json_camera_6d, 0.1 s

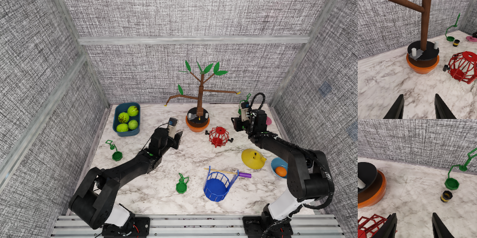R 320 -4 945, -19 -36 91, 97 -18 13, 49. L -7 62 861, 46 -41 79, 88 36 -32, 40. Camera 887, -1 -64 -77
{"right": {"position": [0.320, -0.004, 0.945], "rotation": [-0.118, -0.914, -0.387, 0.975, -0.181, 0.130], "gripper": 0.049}, "left": {"position": [-0.007, 0.062, 0.861], "rotation": [0.150, -0.836, -0.528, 0.876, 0.360, -0.321], "gripper": 0.040}}

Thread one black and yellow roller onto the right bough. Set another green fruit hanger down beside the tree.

{"right": {"position": [0.342, 0.006, 0.960], "rotation": [-0.136, -0.914, -0.382, 0.970, -0.202, 0.138], "gripper": 0.050}, "left": {"position": [-0.017, 0.081, 0.832], "rotation": [0.193, -0.833, -0.519, 0.854, 0.403, -0.328], "gripper": 0.039}}
